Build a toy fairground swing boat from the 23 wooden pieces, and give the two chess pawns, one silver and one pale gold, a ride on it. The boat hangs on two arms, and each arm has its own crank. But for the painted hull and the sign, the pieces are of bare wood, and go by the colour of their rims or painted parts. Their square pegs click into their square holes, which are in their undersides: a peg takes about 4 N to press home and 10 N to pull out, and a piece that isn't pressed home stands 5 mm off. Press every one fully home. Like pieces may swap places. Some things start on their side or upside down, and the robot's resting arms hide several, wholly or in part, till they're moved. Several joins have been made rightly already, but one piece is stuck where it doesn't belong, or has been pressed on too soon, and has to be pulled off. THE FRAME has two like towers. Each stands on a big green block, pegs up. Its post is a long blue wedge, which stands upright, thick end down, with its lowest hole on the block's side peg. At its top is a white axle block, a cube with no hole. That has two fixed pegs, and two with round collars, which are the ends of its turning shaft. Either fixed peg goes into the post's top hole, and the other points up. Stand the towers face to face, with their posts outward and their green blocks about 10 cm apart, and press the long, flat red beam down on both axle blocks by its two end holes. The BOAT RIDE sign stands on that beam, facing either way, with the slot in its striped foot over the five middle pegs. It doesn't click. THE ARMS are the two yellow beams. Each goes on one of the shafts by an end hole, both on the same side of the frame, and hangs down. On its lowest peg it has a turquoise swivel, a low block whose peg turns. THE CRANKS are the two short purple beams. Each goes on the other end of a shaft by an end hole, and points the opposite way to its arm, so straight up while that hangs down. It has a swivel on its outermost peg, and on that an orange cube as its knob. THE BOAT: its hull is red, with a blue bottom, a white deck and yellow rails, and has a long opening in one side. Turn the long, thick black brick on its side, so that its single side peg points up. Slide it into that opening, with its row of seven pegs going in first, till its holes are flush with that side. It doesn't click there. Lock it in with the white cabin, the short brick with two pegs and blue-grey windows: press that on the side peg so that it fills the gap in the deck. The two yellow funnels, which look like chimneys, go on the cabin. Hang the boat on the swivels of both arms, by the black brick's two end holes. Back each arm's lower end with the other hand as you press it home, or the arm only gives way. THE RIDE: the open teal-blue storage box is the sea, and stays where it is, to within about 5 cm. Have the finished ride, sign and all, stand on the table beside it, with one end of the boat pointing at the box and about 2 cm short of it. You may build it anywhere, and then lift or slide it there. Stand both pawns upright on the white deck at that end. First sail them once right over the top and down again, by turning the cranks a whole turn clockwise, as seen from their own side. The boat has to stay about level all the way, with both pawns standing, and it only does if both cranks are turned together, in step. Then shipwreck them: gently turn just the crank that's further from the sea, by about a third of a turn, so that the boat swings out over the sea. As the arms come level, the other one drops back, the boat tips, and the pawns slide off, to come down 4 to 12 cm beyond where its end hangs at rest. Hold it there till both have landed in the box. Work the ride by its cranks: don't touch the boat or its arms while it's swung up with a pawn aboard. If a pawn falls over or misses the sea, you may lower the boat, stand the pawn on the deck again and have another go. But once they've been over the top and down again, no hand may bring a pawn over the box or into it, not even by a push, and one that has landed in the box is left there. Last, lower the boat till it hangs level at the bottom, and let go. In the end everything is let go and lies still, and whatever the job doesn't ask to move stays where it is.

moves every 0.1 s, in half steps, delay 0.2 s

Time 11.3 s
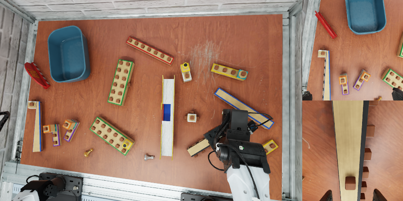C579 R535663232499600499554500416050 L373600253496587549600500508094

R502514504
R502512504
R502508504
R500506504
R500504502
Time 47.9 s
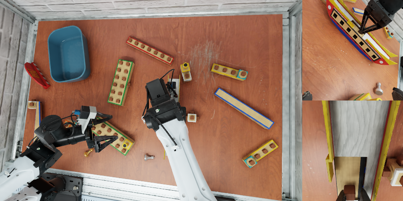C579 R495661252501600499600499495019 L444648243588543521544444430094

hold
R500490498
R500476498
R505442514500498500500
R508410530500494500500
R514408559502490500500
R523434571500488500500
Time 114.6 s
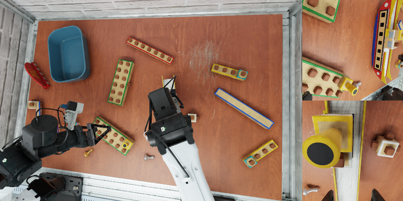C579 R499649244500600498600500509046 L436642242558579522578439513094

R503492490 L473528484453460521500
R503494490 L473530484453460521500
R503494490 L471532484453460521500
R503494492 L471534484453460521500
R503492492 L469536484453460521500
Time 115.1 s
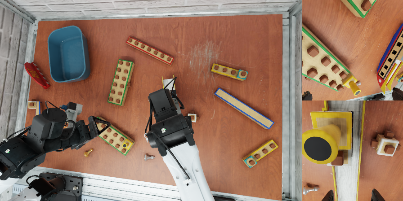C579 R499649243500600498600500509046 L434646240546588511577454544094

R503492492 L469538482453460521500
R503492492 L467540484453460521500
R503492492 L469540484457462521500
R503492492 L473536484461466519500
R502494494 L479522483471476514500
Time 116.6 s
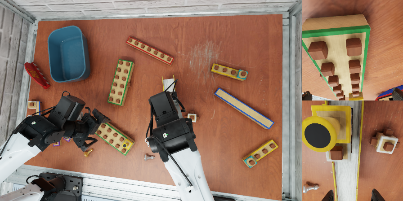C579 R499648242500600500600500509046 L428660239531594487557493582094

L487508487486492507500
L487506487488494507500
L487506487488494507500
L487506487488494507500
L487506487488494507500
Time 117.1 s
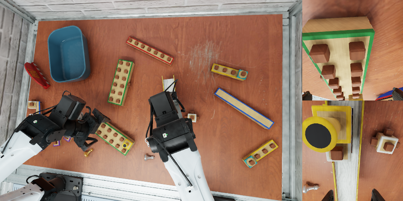C579 R499648242499600500600500509046 L428661239531594485556495583094

L487506487488496507500
L487506487488496507500
L489506487488496507500
L487504487488496507500
L489504487490496507500
L489504487490496507500
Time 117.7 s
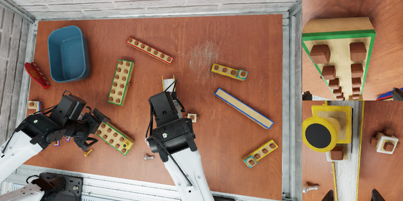C579 R499648242499600500600500509046 L428661239531594485555495583094

L487504487490496507500
L489504487490496507500
L489504487490496507500
L489504487490496507500
L487504487490496507500
L487504487490496507500
L489504487490496505500
L489504487490496505500
L489504487490496505500
L489504487490498505500
L489504487490498505500
L489504487490498505500
L489504489490498505500
L489504489490498505500
L491502491492498505500
L493500492494498504500
L494498494
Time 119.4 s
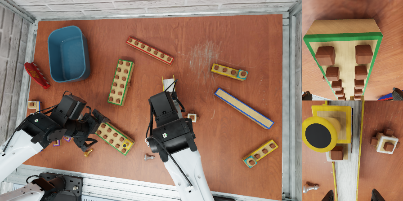C579 R499648242499600500600500509046 L427662238530594483554497584094

L496498494
L495506490
L497516486
L499516488
L499516490
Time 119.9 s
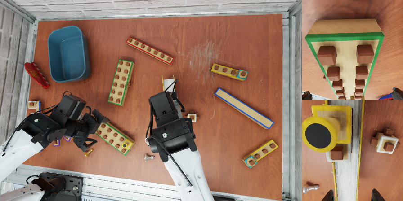C579 R499648242499600500600500509046 L427662238530594483554498584094

L501526488
L505536484494500502500
L505536482
L505536480
L505530484
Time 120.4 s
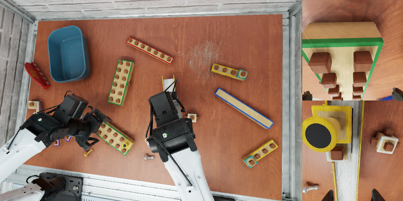C579 R499648242499600500600500509046 L428665238530594483553498585094

L505528484
L505526484
L503526482
L503522482
L501522482494500502500
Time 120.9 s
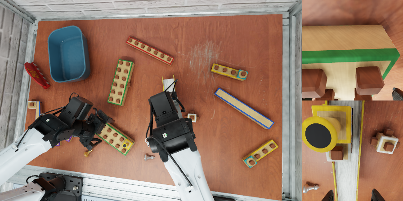C579 R499648242499600500600500509046 L429669238530594483554498584094

L499518484494500502500
L497516482494500502500
L497514482494500504500
L497514480494500504500
L497512482494500504500
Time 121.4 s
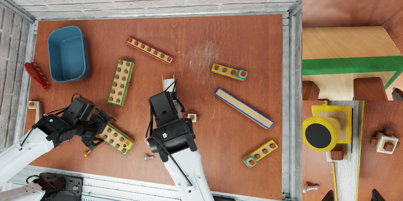C579 R499648242499600500600500509046 L430670237531594484553497584094

L495512482494500504500
L493512482494500504500
L493512482494500504500
L493512482494500504500
L493512482494502504500
L493512482494500504500
L495510484494500504500
L495508486
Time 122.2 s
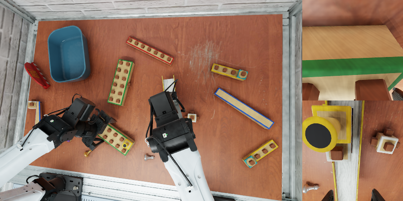C579 R499648242499600500600501509046 L430671237531594483553498585094

L495508486
L495508486
L495508488
L495508488
L495506488
L497506488
L497506488
L495506488
L495506488
L495506488
L495506488
L495506488
L495506488
L495504492
L498504494
L498502496
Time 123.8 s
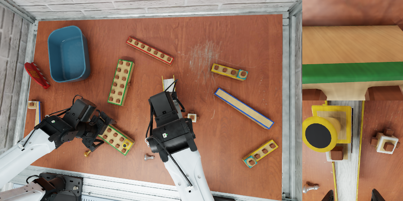C579 R499648242499600500600501509046 L430672236530594482553499585094

L498502496
hold
L498500498500500500460
L498500498500500500460
L498500498500502500460
L500500502500500500460
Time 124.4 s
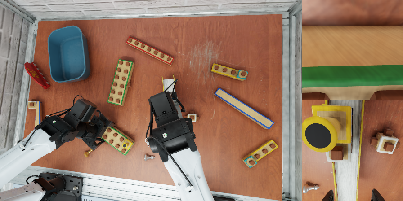C579 R499648242499600500600501509046 L430672235529594481553500585070

L500500502500500500460
L500500502500502500460
L500500502
L498500502
L500500502
L500500502
R501500488500492500507 L500494502500506500490
R504500476500482500507 L500490502500514500490
R496498466500468500500 L502488502500526500490
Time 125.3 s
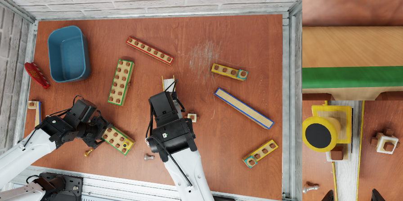C579 R499648242499600500600501509046 L430672235529594481553500585064

R486490465504454502500 L502488504500536500490
R474484468506446504500 L504488506502544500490
R470488468506444504500 L506488506504548498490
R466490470504442502500 L504488504502550498490
R464492472504442502500 L504488502502550500490
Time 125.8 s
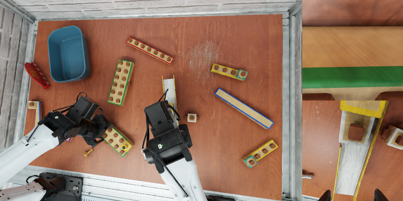C579 R497649235500600498596500529053 L430672236526594476565501576064

R460492474504442502500 L504488504502550500490
R460492473504442502500 L504490504502550498490
R456490475504444504500 L502490502500550498490
R454490475504444504500 L500490500500550500490
R452492475504444504500 L500492498500546500490
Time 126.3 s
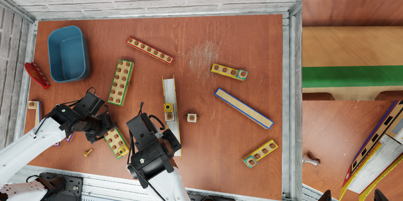C579 R490649229501600498582501558053 L431672236520594472581501559064

R448492477504444504500 L502494498502542498490
R445492480504444504500 L500498498500534500490
R439492484504444504500 L498502498500528500490
R433492488504444504500 L500502500500520500490
R429494491504444504500 L500502500500514500490
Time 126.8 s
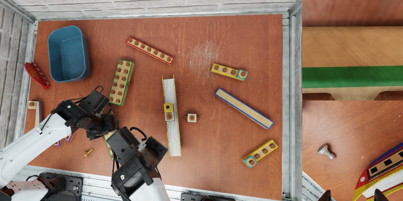C579 R479649222501600498554501584053 L432672237513594468593500538064

R429494491504444502500 L500502500500512500490
R427496489504444502500 L500502500500510500490
R425496491504444502500 L500502500500510500490
R425496489504444502500 L500502500500510500490
R423496491504444502500 L500502500500510500490
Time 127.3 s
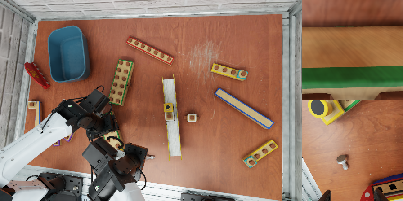C579 R466649217500600499522501597053 L432672237512594467594500535064

R423496493502444502500 L500502500500510500490
R446496497502458502500 L500502500500510500490
R456496499502464500500 L500502500500508500490
R462496498502468500500 L502502500500506500490
R464496502502474500500
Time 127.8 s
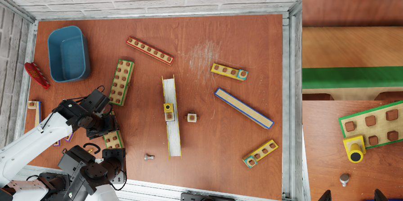C579 R452650214498600500492500600053 L432672237511594467595500533064

R466498502502476500500
R474500504500480498500
R476498506500482498500
R482498505500488498500
R492498503500492498500
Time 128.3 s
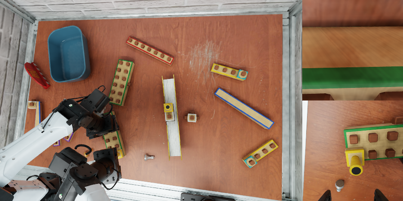C579 R446650214498600500479499598053 L432672237511594467595500531064

R496498502500494498500
R496498502500494498500
R496498502
R496498502
R494498502
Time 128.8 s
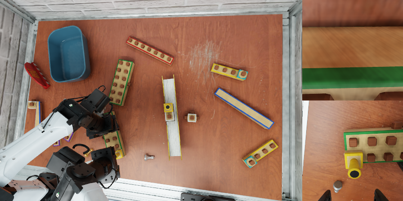C579 R445650214498600500476500597053 L432672237510594467595500531064

R494498502
R494498502
R494498502
R494498502
R496498502
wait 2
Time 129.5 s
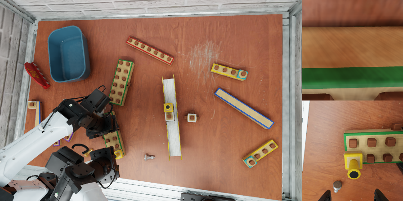C579 R444649214498600500474500597053 L432672237510594467595500531064

hold
hold
hold
hold
L500500500
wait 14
R500504500500498502500
R498508502498498506500
R498516502497496510500
R500522502495496514500
R498528500493496518500
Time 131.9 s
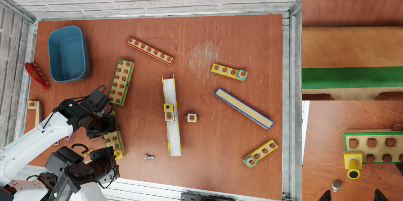C579 R444650214499600500472500596053 L432672237510594467595500530064

R494524502493496522500
R488522505497498522500
R484518505499498520500
R484510505501500518500
R486508505501500516500
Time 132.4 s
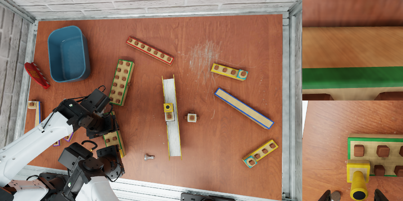C579 R445658213496600495470503595053 L432672237510594467595500530064

R490510503501500512500
R494510500501502510500
R496512500499502508500
R498514500499502508500
R498512500498502506500
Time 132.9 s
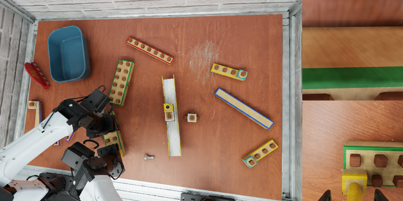C579 R443661214491600497468501595053 L432672237510594467595500530064

R500514500498502506500
R500512500498502504500
R502512500
R504510498
R504512500
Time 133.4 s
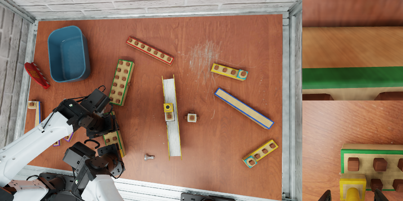C579 R442662214490599497468499595053 L432672237510594467595500530064

R506512500
R506510500
R506512498
R506510498
R506510498
R506512500
R506510500
R506510500
R506510498
R506510498
R506510500
R506510500
R506510500
R506510498
R506510498
R506510498
R504508498
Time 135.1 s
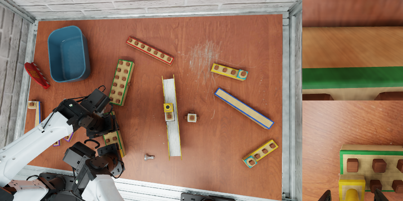C579 R442663214489599498469499595053 L432672237510594467595500530064

R504508498
R504506498
R504506498
R502504498
hold
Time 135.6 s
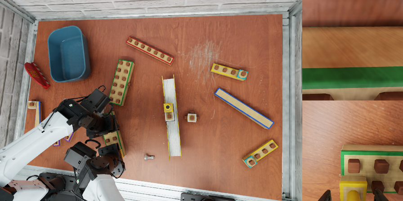C579 R443663214489599497468499595053 L432672237510594467595500530064

hold
R502502498498502502480
R502502498498502502480
R502500500498502502489
hold
